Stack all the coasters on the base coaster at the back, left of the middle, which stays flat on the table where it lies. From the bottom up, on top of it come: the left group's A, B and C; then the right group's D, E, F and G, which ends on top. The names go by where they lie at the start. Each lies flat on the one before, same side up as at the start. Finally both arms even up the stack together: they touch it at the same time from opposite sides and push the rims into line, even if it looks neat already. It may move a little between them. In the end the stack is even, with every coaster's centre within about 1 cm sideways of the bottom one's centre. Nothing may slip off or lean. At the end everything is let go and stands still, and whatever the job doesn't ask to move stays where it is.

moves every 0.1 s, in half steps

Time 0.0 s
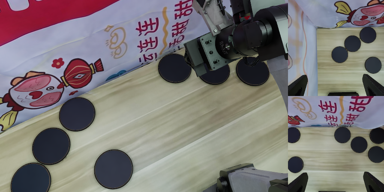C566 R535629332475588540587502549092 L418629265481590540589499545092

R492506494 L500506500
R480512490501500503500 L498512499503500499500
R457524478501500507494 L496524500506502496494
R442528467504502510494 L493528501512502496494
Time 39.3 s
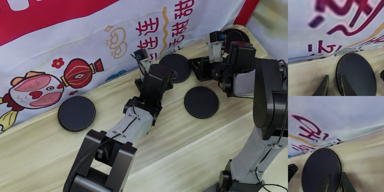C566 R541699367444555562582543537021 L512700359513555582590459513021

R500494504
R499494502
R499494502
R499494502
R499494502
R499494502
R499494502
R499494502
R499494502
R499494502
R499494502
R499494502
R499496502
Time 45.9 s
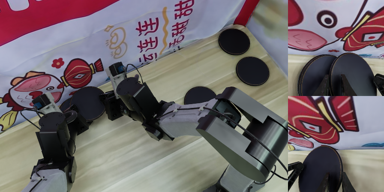C566 R470689331431555547571542556021 L448690321494555583584458534021

R402498464495488507500 L498502473502528490500
R412502466495488507500 L509504478502528490500
R429502473495488507500 L525516482500530489500
R438500476495488507500 L535526484499530487500
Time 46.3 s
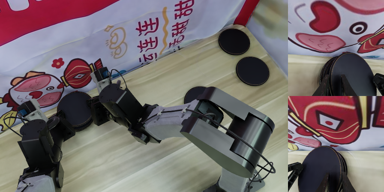C566 R462691328431555547571542557021 L440691317493555583584458535021

R450496479497488507500 L548524490497530486500
R456496480497488507500 L553524492496530488500
R458496480497488507500 L554524494495528487500
R458494480496486509500 L553524492495528487500
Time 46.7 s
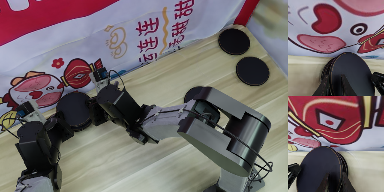C566 R461691329432555548572541556021 L440691317494554584584457533021

R458492480496486509500 L552524494495528487500
R459492479496484509500 L552524494495526487500
R459492479496484509500 L552524494495526487500
R459492479496484509500 L552524494495526487500
R473516471494486504500 L556536491494530484500
R487540464492488499500 L562548487492532482500
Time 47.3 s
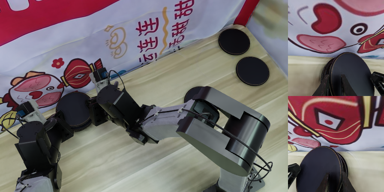C566 R461692329432555548572541555021 L440691317495554584584457533021

R486548462492486499500 L564556486492532482500
R484550461491486501500 L564558486492532484500
R478542465493486501500 L559548488494530484500
R475534466493484501500 L557542489495528485500
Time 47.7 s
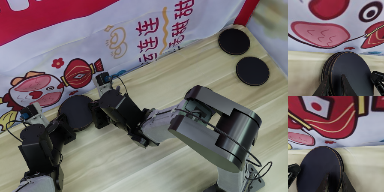C566 R462696328433556549573541555021 L441696317498555584584456531021

R488534478494492498500 L538540486492520488500
R502538490496498494500 L523542481490514494500
R516540504497504492500 L505542478486506496500
R530542517498510488500 L487546473486498498500
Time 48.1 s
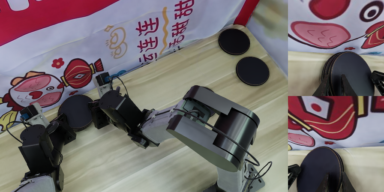C566 R462696328433555550573541555021 L441696317498554584584456531021

R534526523499510491500 L480532474489498500500
R537508531502512496500 L474518474493498501500
R545492521502510496500 L481504462493498501500
R557478515502510496500 L484492450490498502500
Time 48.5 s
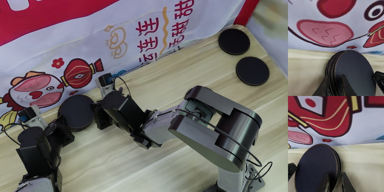C566 R465697328433556549574541554021 L440696315498555583584456532021

R586470512500508496500 L520480456492500503500
R608468512500506496500 L547478465492500503500
R639486521499504493500 L592500482488500504500
R652502525497500492500 L617516495486496503500
